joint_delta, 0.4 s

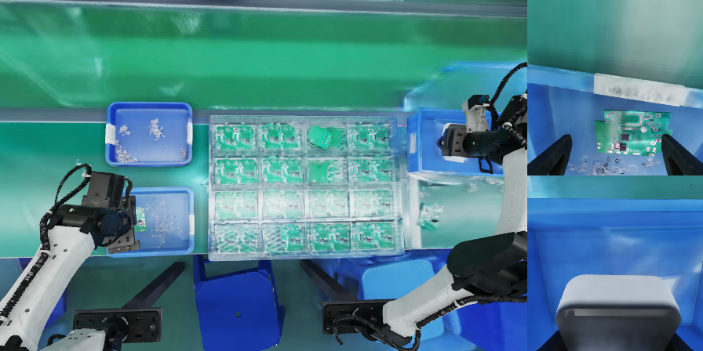R joints -29 134 117 -59 -1 -25, 452 -558 70, 21 -11 -97, -8 -99 10, 63. L joints -6 98 53 -50 0 -104, 249 283 21, -8 1 -100, 99 14 -8, 82. Camera 295 -2 816, 10 -7 -99, -1 -100 7

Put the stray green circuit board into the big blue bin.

R505511441576501503460 L501490470566501501500
